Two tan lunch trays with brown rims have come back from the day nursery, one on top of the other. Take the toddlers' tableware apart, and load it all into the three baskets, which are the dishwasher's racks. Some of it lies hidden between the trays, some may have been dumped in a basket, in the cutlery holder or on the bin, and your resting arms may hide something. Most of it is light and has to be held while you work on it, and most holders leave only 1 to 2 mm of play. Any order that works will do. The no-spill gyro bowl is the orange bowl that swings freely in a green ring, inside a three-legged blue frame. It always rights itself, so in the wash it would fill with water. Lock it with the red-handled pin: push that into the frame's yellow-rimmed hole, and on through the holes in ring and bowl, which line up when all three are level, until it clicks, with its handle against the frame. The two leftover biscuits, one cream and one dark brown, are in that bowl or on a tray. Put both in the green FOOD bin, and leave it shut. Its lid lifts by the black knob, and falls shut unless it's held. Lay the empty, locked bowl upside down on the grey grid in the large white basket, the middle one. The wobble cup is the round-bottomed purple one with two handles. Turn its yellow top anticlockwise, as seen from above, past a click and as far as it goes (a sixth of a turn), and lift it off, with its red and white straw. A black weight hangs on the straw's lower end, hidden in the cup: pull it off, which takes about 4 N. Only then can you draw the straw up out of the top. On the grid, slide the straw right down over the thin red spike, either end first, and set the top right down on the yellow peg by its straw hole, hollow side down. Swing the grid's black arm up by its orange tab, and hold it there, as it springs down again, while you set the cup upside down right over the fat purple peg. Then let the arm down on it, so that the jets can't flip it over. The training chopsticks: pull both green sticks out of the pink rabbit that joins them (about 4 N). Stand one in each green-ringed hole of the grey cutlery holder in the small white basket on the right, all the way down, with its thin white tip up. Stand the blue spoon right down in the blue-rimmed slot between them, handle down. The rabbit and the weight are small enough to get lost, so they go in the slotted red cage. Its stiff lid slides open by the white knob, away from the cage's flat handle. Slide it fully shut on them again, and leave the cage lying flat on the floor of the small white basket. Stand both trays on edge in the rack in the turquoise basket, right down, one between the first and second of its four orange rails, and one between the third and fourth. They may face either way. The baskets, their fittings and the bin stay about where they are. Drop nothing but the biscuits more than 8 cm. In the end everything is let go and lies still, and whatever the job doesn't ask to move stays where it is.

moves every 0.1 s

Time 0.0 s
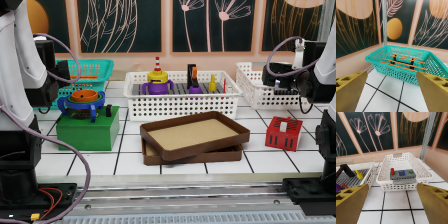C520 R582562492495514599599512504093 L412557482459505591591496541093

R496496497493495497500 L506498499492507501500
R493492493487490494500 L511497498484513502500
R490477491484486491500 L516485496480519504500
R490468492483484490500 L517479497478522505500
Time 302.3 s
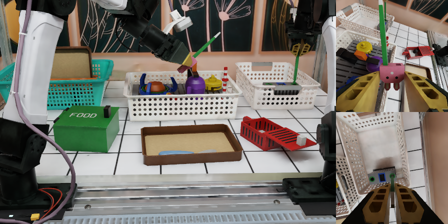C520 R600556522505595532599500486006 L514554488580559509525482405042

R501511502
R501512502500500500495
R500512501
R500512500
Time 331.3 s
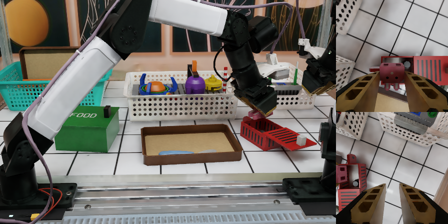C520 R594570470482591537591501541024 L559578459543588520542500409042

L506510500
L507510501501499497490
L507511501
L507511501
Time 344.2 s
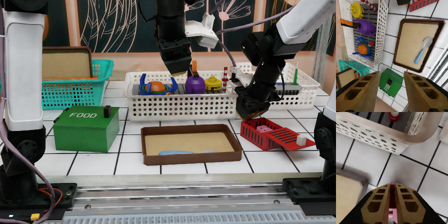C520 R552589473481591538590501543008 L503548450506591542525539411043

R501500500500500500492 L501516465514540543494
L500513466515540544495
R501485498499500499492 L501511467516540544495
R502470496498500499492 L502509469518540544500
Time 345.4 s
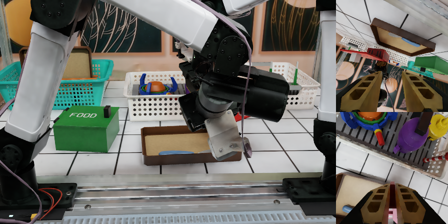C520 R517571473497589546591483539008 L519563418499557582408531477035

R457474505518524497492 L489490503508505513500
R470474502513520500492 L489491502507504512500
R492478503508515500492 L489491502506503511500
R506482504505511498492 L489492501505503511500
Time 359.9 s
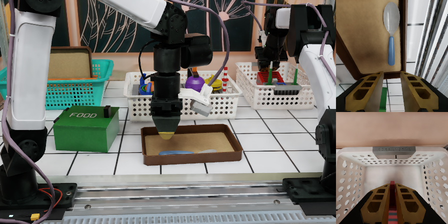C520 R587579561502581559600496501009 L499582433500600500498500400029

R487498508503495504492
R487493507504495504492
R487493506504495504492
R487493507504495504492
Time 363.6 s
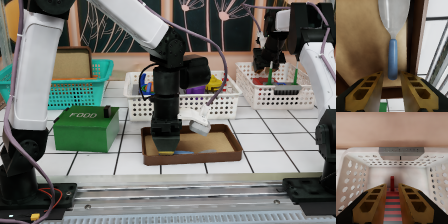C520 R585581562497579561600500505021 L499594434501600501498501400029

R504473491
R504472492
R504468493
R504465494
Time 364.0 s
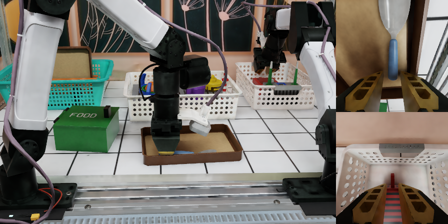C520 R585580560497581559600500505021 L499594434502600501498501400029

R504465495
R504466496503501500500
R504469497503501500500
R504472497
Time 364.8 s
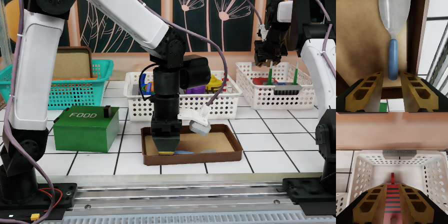C520 R585574559497580560600500505021 L499594434502600501498501400030

R502491500
hold
R501508498
R501508499
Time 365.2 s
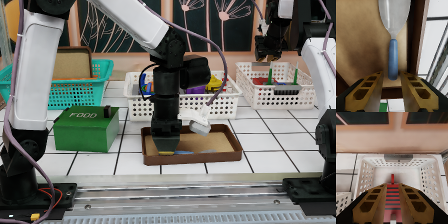C520 R585570560497579562600500505021 L499594434502600501498501400030

R501507500
R501507500
R501507500
R501506500
R501507500
R501506500
R501506500
R501506500
R501506500
R501506500
R501505501
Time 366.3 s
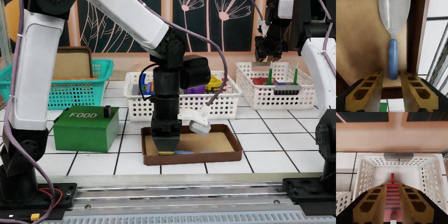C520 R585570559497579561600500505021 L499594434502600501498501400030

R501504501
R501503501
R501503501
R501503501 L500501499500500501478
R501503501 L500501499500500501478
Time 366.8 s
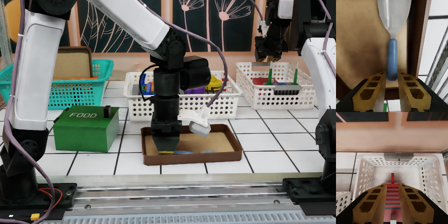C520 R585570559497579561600500505021 L499595434501600501498501400018

R501503501 L501499499500500500489
R500503501 L500498500500499500491
R500503501 L500498500500499500491
R500503501 L500498500500499500491
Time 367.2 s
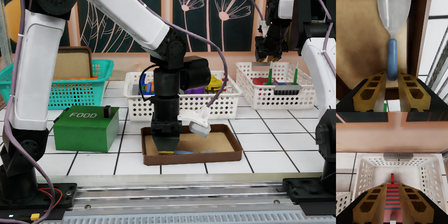C520 R585570559497579561600500505021 L499595434501600500498500400018

R500503501 L499482499
R499503501 L498466498499500501490
R486493483496493505500 L503448507502495498490
R472483465493486509500 L509435516504490494490
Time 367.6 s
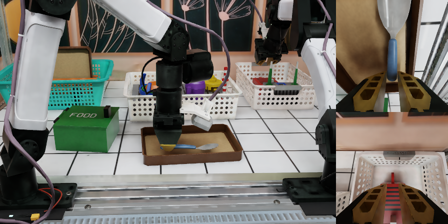C520 R584574558495581558600502506021 L501589435501600501498501400018

R459469444491479514500 L517436537509479485490
R451443432493475518500 L522439556513469478490
R446423427498474521500 L526443567514465474490
R444421425500473524500 L534443573516465470490
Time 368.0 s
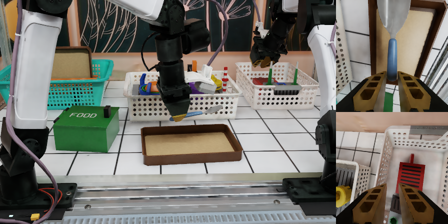C520 R573567540472584546595518524021 L506576450515598511525508403018

R443434419498473526500 L541441578517467466490
R443447416495473529500 L543442580517468465490
R443454413494474531500 L541446580515470464490
R443452412494475532500 L541448579513472463490
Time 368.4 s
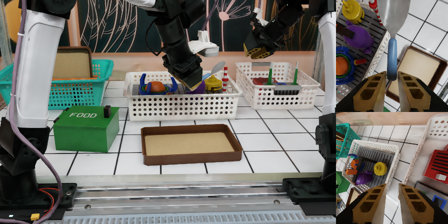C520 R562557521447577536583538540021 L515565470532590530551510415018

R440448417492480534500 L535453565510478467490
R437445423489484535500 L531455554509483471490
R440451439488488531500 L524461534508490478490
R445459452487491526500 L518466521507494484490
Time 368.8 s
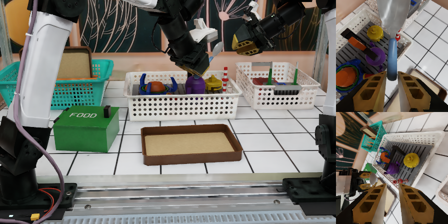C520 R547548503424561521563562547021 L521560485543580542568502426018

R463468467490494518500 L514470514506497487490
R478473477494496513500 L511472512505498489490
R488475483497498509500 L511472512506498490490
R490476484499497507500 L510473511506498490490
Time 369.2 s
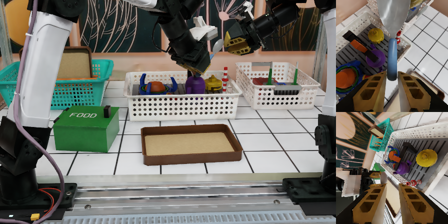C520 R540545499417555514555572543021 L522559486545578543569500428018

R491477484499497507500 L510475510506499491490
R491477484500497506500 L508479507505500493490
R492479485500497506500 L506483504504500495490
R493485487499498504500 L504488500502501497490
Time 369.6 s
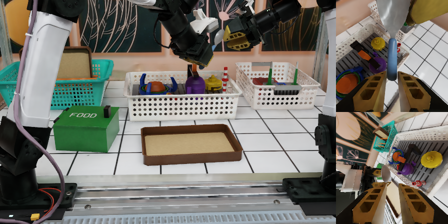C520 R539540497415550514551573546021 L525554489550573547570498429018

R495494491498498502500 L500494497
R499503495497500500500 L498496497
R501507499497500499500 L498497497
R502506500 L498497497
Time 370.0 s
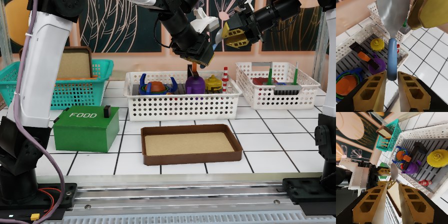C520 R538539494413549512548575545021 L525554489551572547570497428018

R502504502 L497497498
R502503503 L497497498
R502503503 L497497498
R502503504 L498498498
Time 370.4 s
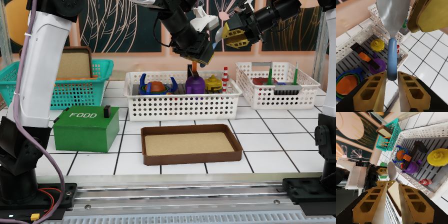C520 R538539494414549512548575544021 L525553489551572547570497428018

R501503504 L497500499
R501503503 L497503499
R501503503 L498504499
R501503503 L498504499
R501502503 L498503499
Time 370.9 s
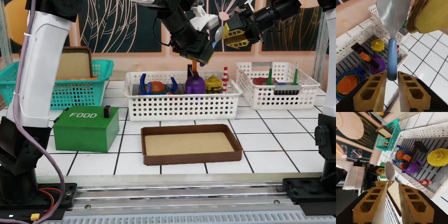C520 R538539494414549511548575544021 L525553489551572547570497428018

R500502502 L499503499
R500500502 L499502500
R500498502
R501498501
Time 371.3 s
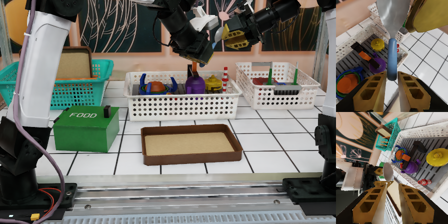C520 R538540494414549511549575544021 L525553488551573547570497428018

hold
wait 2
R493504502500501500500
R488506503
R485509504501502500500
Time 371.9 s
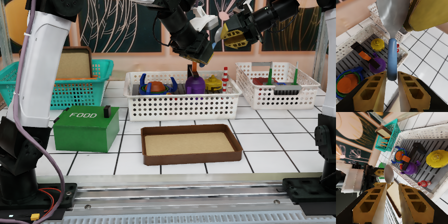C520 R536540495414550512549574545021 L525553488551573547570497428018

R484511503
R489509503
R492503503
R492503502
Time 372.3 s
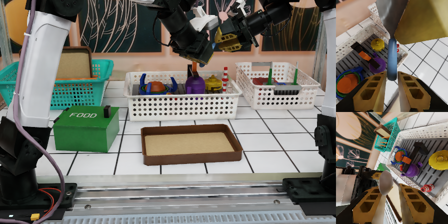C520 R533542496414550512550574544021 L525553488551573547570497428018

R491505500
R490506499
R490504499
R492503500
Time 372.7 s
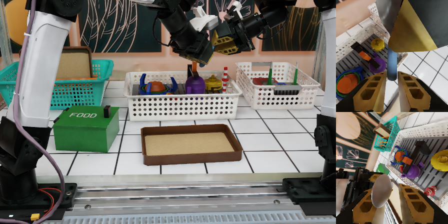C520 R531544496414550512550575544021 L525553488551573547570497428018

R495501500
R497500500
R498500499
R498500498
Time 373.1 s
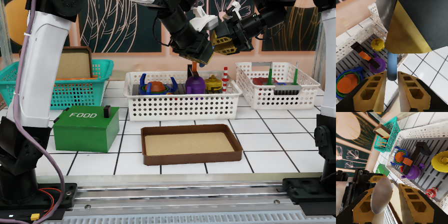C520 R530544496414550513550574544021 L525553488551573547570497428018

R498500498
R498498498
R499496499
R500496499
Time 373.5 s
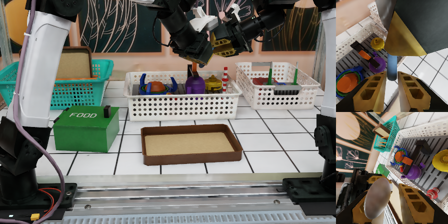C520 R530546496414550513550575543022 L524553488550573546570497428018

R500495499
R500495499
R500496499
R500498499
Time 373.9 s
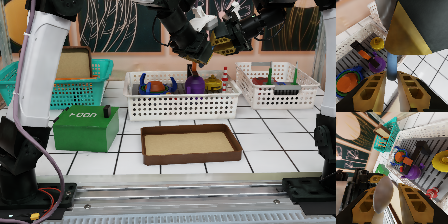C520 R530545496414550514550574544022 L524553488550573546570497428018

hold
hold
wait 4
R500500500499499500478
R500500500499499500478
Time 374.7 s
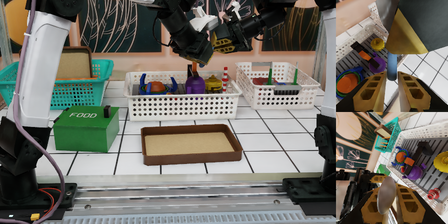C520 R529544496414549513549575545008 L524553488550573546570497428018

R501501500499500500492
R501502501499500499493
R501502501499500499493
R501502501
R501502501
R501502501
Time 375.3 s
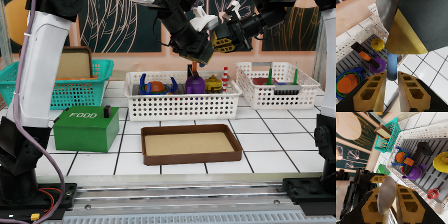C520 R529544496414549514550574545008 L525553488551572547570497428018

R501502501
R500503501
R500503500
R500503500 L500502499
R500503501 L500502499
R499503500 L499502499
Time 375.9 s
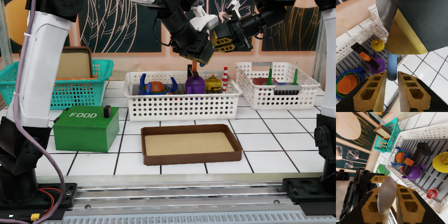C520 R530544496414550514550574545008 L525553488551572547570497428018

R499503500 L499502499
R500503500 L499502499
R500503500 L499502499
R500503500
R499502500
R500502500
